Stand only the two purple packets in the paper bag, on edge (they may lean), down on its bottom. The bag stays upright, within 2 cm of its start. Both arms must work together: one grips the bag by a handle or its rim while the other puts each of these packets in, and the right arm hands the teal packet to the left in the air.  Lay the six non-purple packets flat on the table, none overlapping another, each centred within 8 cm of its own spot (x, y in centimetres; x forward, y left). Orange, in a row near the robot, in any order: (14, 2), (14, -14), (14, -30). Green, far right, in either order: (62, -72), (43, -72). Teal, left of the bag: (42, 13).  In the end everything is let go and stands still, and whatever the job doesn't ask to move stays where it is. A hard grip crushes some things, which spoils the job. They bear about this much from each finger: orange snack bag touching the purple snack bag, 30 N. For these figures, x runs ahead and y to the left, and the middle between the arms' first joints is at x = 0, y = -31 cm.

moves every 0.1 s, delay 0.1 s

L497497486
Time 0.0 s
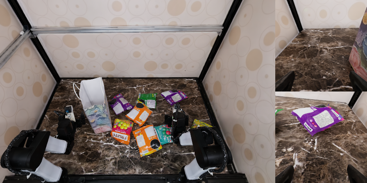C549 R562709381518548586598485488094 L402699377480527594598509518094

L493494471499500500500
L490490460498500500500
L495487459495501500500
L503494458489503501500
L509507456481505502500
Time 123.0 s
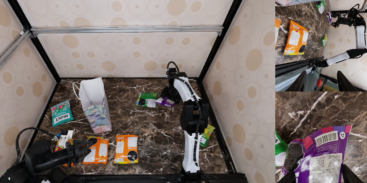C549 R553699399502599513588504453075 L450664312579538548533408521051

R468465485507475510500 L499490505502496496500
R465464484507473511500 L500491504502497496500
R464465481507472512500 L500492503502498497500
R464466479507472512500 L500492501502499497500
R464467478507472513500 L500494500
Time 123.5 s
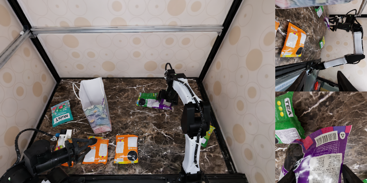C549 R544697392490599510597511479075 L450663314577536552529407522051

R464467478507471514500 L500496500
R464467478508471514500 L500498500
R464468477508472515500
R463468476508472516500
R462468476508472517500
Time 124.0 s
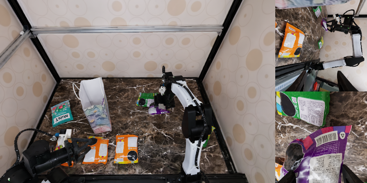C549 R535695383477597504597523510075 L450662314578534553527406521051

R462468475508472517500
R462469474508472518500
R462468473508472518500
R462468472508473519500
R462468472508473520500
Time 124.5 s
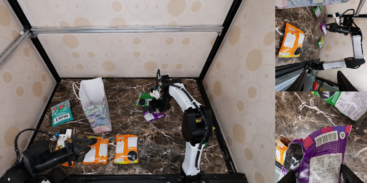C549 R525693374463593495585535540075 L450662314578534552527406521051

R462469471508473520500
R462468471509474521500
R463469470509474522500
R463468470509475523500
R463467471509475523500
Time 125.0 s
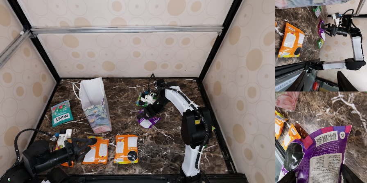C549 R514692365452587485562546564075 L450662314578534552527406521051

R462467471509475524500
R462467471509475524500
R463467470508476525500
R464467469508476525500
R465467468508477526500
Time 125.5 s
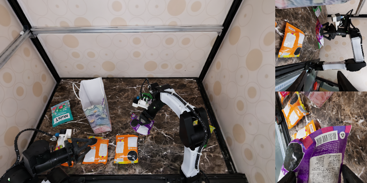C549 R504691356443578474532550580075 L450662314578534552527406521051

R465467468508477526500
R466467468508478527506
R465466470508478528500
R466467469507479528500
R466467470507479528506
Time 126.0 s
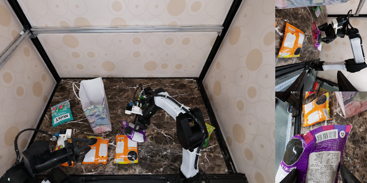C549 R494689346438568462498547588070 L450662314578534552528406520051

R467469469506480528500
R467471470506480528500
R468473470505481528506
R469474471505481528500
R476476478502487523500
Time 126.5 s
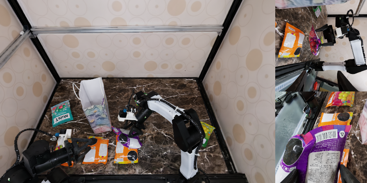C549 R484686336435558451464534587068 L450662314578534552528406520051

R478476480501488522500
R480476482501490521500
R479476481501490521500
R483476484499492518500
R485476485498494516500
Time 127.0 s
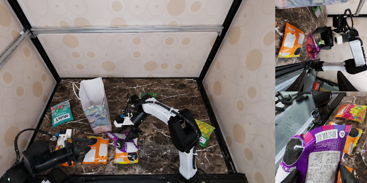C549 R479685330435551444446521582068 L450662314578534552528406520051

R487477487498495515500
R486476487498495515500
R486476486498494515500
R486477486497494514500
R486477486497494514500
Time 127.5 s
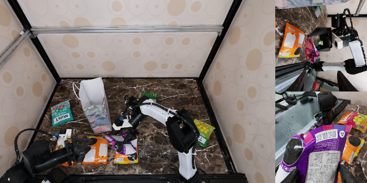C549 R476685327435547441439513578068 L450662314578534552528406520051

R488475488497496513500
R490473491496498512500
R492473494496499511500
R492474495496500510500
R493474495495500509500
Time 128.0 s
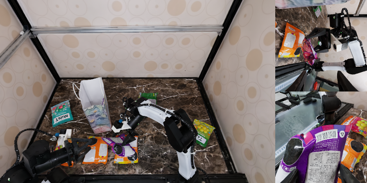C549 R474685325436545438435510575068 L450662314578534552528406520051

R493475495495500508500
R493476495495500507500
R495480495496500506500
R497485496497500504500
R500490497498501502500
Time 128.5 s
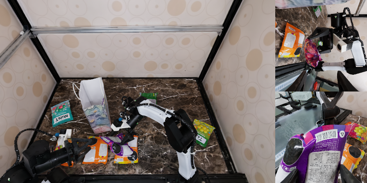C549 R472681325433539437434508575068 L450662314578534552528406521051

R500493498
R501495499
R501497500
hold
R500503500
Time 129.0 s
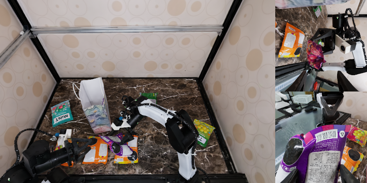C549 R472678324432537437434507575068 L450662314578534552528406521051

R500503500
R500503500
R501503500
R501503500
R501502500
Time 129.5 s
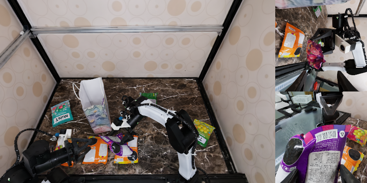C549 R472679324432537437435508575068 L450662314578534552528406521051

hold
hold
L503501507495503501500
L505503514489506502500
L508505518484509503500
L514507514481515502500
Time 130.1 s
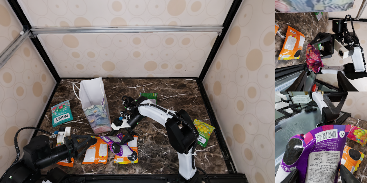C549 R472679324432537437435508575068 L448661319575538553528408527051

L523509505487516500500
L527509501494513498500
L525510500499508498500
L521510504500503497500
L516514509
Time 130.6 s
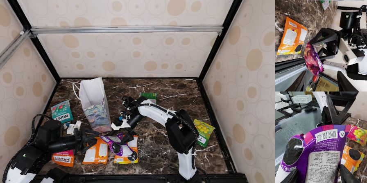C549 R472679324432537437435508575068 L456663322581545537534412533051

L513515510497497499500
L511513510497498500500
L510513509497498500500
L509513508497498500500
L509514506497498500500
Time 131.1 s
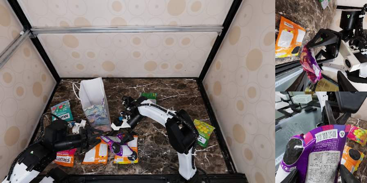C549 R472679324432537437434508575068 L460665324582544537533411533051

L507513504497498500494
L506512504497499500494
L504512503497499501488
L504511503498499500488
L504510502498499500488
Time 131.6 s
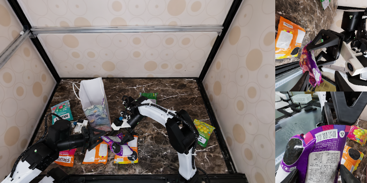C549 R473679324432537437435508575068 L462666325581545537533412534040

R499501499 L504508502499500500488
R499501499 L504506502499500499488
R499501499 L504504503500500499488
R499501498 L504502503501500499488
R499501498 L504498503502500498489
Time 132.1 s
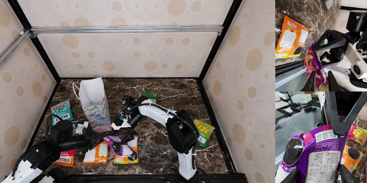C549 R473679325432538437435508576068 L462669325581547536534413537019

R498500498 L503497503502500498490
R498499498 L503496503502500498491
R498498498 L502495503502500498492
R497498498 L502495503502500498492
R497498498 L502495502502500499495
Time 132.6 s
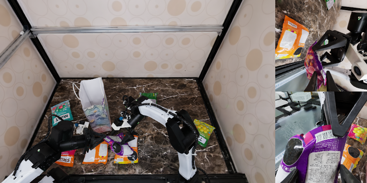C549 R473680325432539438435508576068 L462670325581547536534414537013

R497498498 L502495502502500499504
R497498498 L501494502
R499497495 L501494502
R501497493 L501494502
R503497491498499502526 L501494502
R505496489498499502526 L501493502503500498500
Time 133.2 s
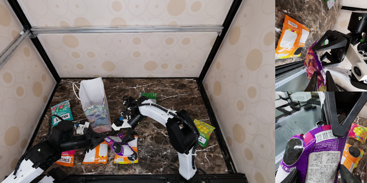C549 R474680325432539438435508576073 L463670325581547535534414538013

R503495491499499502516 L499493503503499499500
R504498494 L497496504502498500500
R513493505 L496497505502497500500
R523488514 L496498505502497500500
R532483522 L496498504502497501500
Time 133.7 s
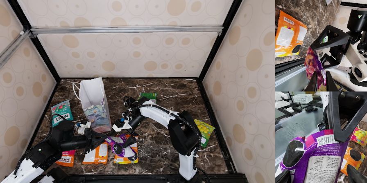C549 R475677323432537437434505575092 L464669324583545534533413536013

R529485524498504497500 L488490500503497505500
R522490522498508496500 L482482491503500509500
R515492518499509496500 L476474486504501512500
R507490519502513497500 L473473483505502515500
R502487520504516498500 L472481480502503517500
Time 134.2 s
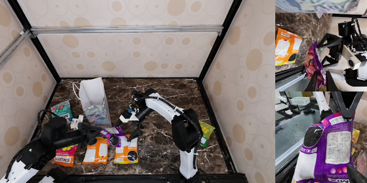C549 R481670330428536441438505578093 L458658329576544548534410527013

R499489523505518498500 L473483479501504518500
R496491528505520498500 L474482479501504518500
R493493531505521498500 L475487480499504519500
R493494532505521498500 L476491481498503519500
R492492534506522498500 L477490483498502519500
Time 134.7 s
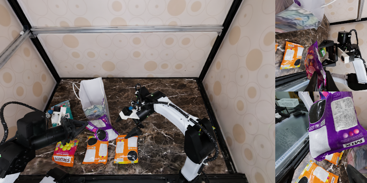C549 R480664332419537455453502588093 L446641327566547559548414515013

R491490535506523499500 L478488485498502518500
R491490535506523500500 L479487487498502517500
R490489534507524501500 L481486492498501517500
R489487534507524502500 L485485495498502516500
R489485535507524502500 L487484498499501515500
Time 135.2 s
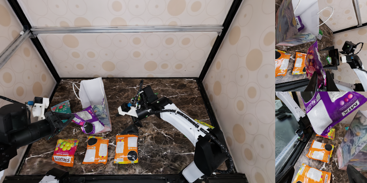C549 R478660337411538474472500596093 L437626328553550568562422509013

R490483536508525503495 L488485503499500514500
R490482536508525504495 L489485507499499514500
R492483535507525505494 L490485510500498514500
R492480536507526506492 L492485516500497513500
R492479537507526506492 L494487519500496513500
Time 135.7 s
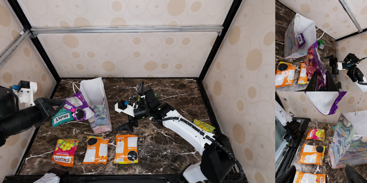C549 R474658341408538493491498600085 L432611334540549577572431506013

R493477536508526507494 L495487521500495512500
R493475537508527508492 L499489524501494511500
R495475536508527509492 L499491527501493511500
R495473537508527510493 L500491528501492510500
R496472537508527510492 L501490532502491508500
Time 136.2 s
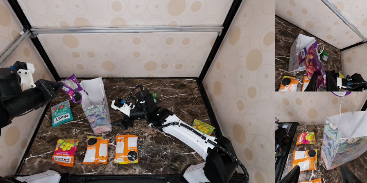C549 R470656346408537513512496599072 L430601347526546585579440509013

R497470537508528511492 L504492535503490507500
R498469536508527512494 L504491534504490506500
R499468536508528513492 L504489536505489505500
R500467535508527513492 L504490537505489504500
R501467534508526513493 L505493534504490503500
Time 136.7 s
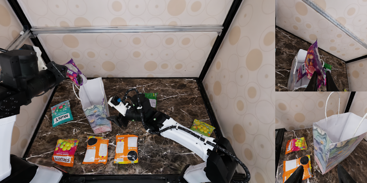C549 R466653350411533532533496594058 L430595364509541591582445516013

R503469532508523513500 L505497525503492503500
R502469535507526514492 L504500512501496502500
R500469536507529516492 L504503502
R501471533507525514495 L504503497
R501472535506526515492 L505505496
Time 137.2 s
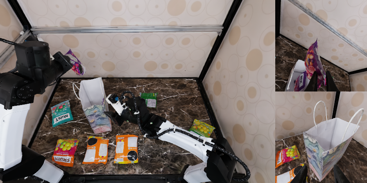C549 R464650353417527549550496587046 L430593373499536593582447521013

R503471536507526515495 L506506496497502500500
R502469534507526516494 L506507496497502500500
R503468530507521515500 L506507496497502500500
R505464530508521516500 L504507497497501501500
R505461531509521516500 L501507497497501501500
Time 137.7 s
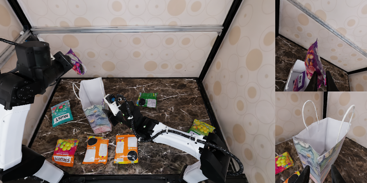C549 R462652357426525562564497577037 L432592373500535594582446520013

R503461530509522517500 L500506498497500501500
R502463529509522517500 L499505499
R505464527508519516500 L499503499
R508465524507516515500
R510464522507513514500
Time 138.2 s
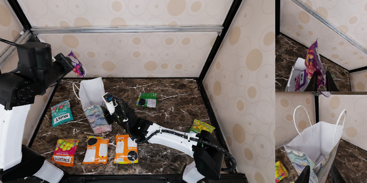C549 R460651360433520572573498568037 L432594372500538593582447521013

R509465520507511513500
R508466519507510513500
R508466519507510513500
R507470516506509512500
R505478512505507509500 L501501502
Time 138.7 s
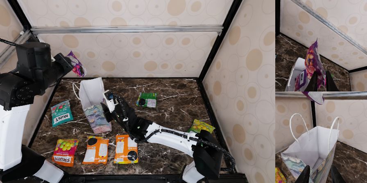C549 R460646362436515576577500564037 L432594371500538593582447521013

R504486508504504506500 L501501502
R503491505502502504500
R501495502
R500498500
hold
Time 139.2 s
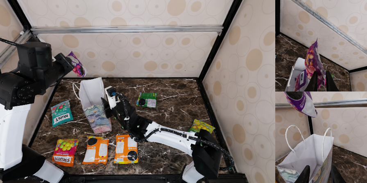C549 R462642365440508579580504560037 L432594372500538593582447521013

hold
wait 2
R495501510500498499500
R491501518
R489502523500497499500
R489505519500496498500
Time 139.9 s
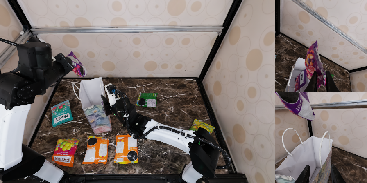C549 R461641369440507580580504560037 L432594372500538593582447521013

R488505512500496498500
R488503508500496499500
R489502506501497499500
R491503506
R492503506
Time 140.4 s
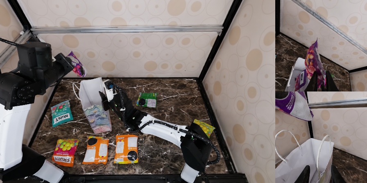C549 R457642375439507579579504561037 L432594372500538593582447521013

R492501507
R494500504
R496501503501499499495
R497503501501499499495
R497503501501499499492
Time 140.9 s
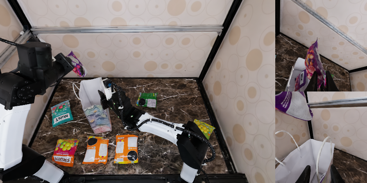C549 R455643377438508578579504561034 L432594372500538593582447521013

R497503501501499499492
R497502500501499499492
R498501500501499499492
R498501500501499499492
R498501500501499499492
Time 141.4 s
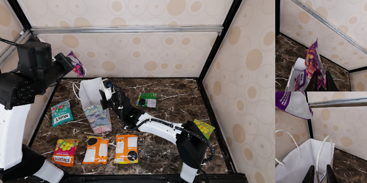C549 R455643377438508578579504561020 L432594372500538593582447521013

R498501500501499499492
R499500500500499499493
R499500500500499499494
R500499500500500500495
R500501500500500499495
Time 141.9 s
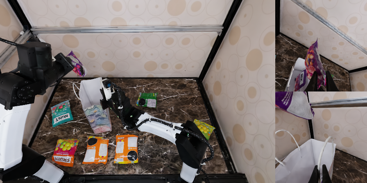C549 R455643377437507578578504562006 L432594372500538593582447521013

hold
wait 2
R501501500500500499506 L505502496500501508500
L510503493500501516500
L514504490500501523500
L511503488500500527500
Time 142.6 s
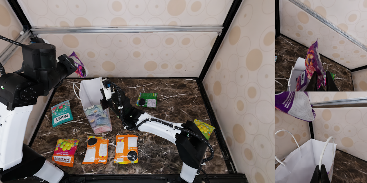C549 R454643377437507578578504563003 L435594371500537593586453519013

L507506490500498530500
L504510492499497532500
L502526497493498527500
L499535500488500521500
L496543502485501513500
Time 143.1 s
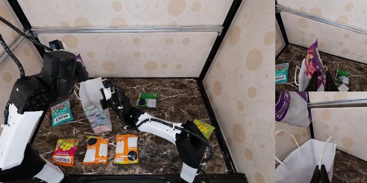C549 R454643377437507578578503563003 L442598368492537593596479516013

L495549503482502509500
L496548502482503506500
L495546500481504503500
L496546500481505501500
L497551500479505500500
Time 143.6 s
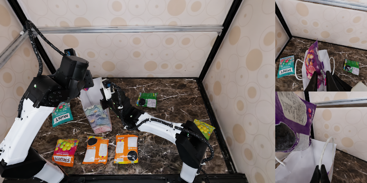C549 R454643377437507577578503563003 L443614371490552585598490517013

L498554500478505500500
L499553499478504499500
L500554500478504499500
L500555501477504500500
L500556501477503500500
